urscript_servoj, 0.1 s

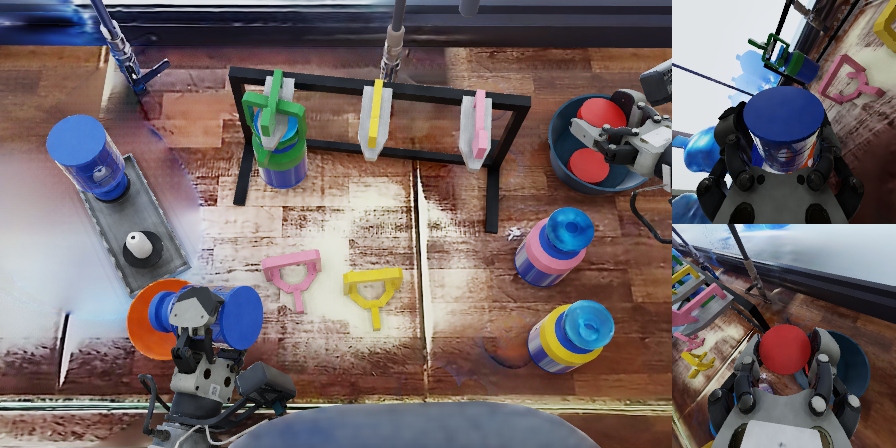R joints -40 -34 58 -79 -14 -24 36, 612 -314 187, 74 56 -37, 54 -83 -17, 64. L joints 64 -30 -12 -129 136 42 -56, 372 155 134, 98 -20 0, -10 -47 -88, 84. Camera 166 20 893, 38 0 -92, 0 -100 0
servoj([-0.7029, -0.5894, 1.0119, -1.3719, -0.2507, -0.4130, 0.6222]) # right
rq_move(119) # right
servoj([1.1227, -0.5321, -0.2048, -2.2552, 2.3725, 0.7260, -0.9715]) # left
rq_move(77) # left

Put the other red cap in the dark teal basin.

servoj([-0.7256, -0.5879, 1.0121, -1.2973, -0.2752, -0.4702, 0.5749]) # right
rq_move(141) # right
servoj([1.1149, -0.5014, -0.2056, -2.2697, 2.2914, 0.7875, -0.9073]) # left
rq_move(98) # left
